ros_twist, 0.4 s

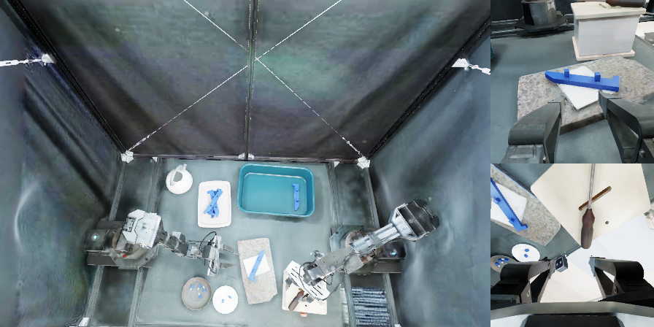R -185 -170 199, -28 23 -93, -65 -76 1, 46. L -59 32 70, -13 -98 -18, -99 13 -1, 34. Camera -219 19 1258, 45 -1 -89, 2 -100 2

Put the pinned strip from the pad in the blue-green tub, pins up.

right_twist: {linear: {x: 0.037, y: 0.080, z: -0.055}, angular: {x: -0.07, y: -0.22, z: 0.15}}
right_gripper: {position: 0.046}
left_twist: {linear: {x: 0.000, y: 0.000, z: 0.000}, angular: {x: 0.00, y: 0.00, z: 0.00}}
left_gripper: {position: 0.034}
